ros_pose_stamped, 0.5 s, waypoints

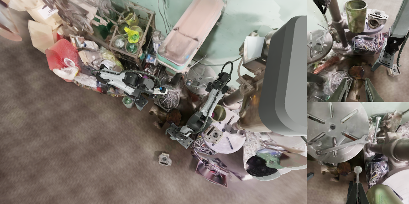R 384 -188 648, 34 4 -94, 27 -96 5, 4. L 92 34 708, 37 -76 -54, -90 -44 0, 30. Camera -171 -114 1680, 19 17 -97, 67 -74 0
right_pose: {position: {x: 0.3841, y: -0.1876, z: 0.6481}, orientation: {x: 0.975, y: 0.137, z: 0.174, w: 0.003}}
right_gripper: {position: 0.0040}
left_pose: {position: {x: 0.0925, y: 0.0341, z: 0.7081}, orientation: {x: 0.745, y: -0.463, z: 0.406, w: 0.255}}
left_gripper: {position: 0.0298}

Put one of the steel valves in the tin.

right_pose: {position: {x: 0.2794, y: -0.2467, z: 0.7547}, orientation: {x: 0.968, y: 0.046, z: 0.233, w: 0.081}}
right_gripper: {position: 0.0000}
left_pose: {position: {x: 0.0924, y: 0.0341, z: 0.7080}, orientation: {x: 0.745, y: -0.463, z: 0.406, w: 0.255}}
left_gripper: {position: 0.0297}
